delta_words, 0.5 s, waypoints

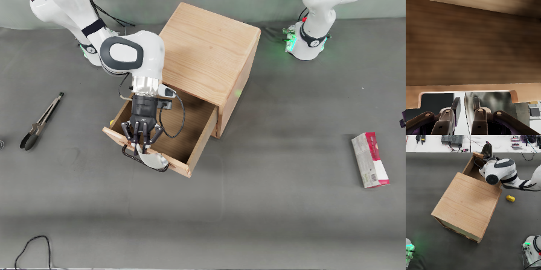R -216 718 208, -14 43 -89, 98 -4 -17, 23. Camera 1043, -3 94 34, 100 3 0

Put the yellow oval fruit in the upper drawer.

R left 8 up 46 away 42 tipaway 0 open 39
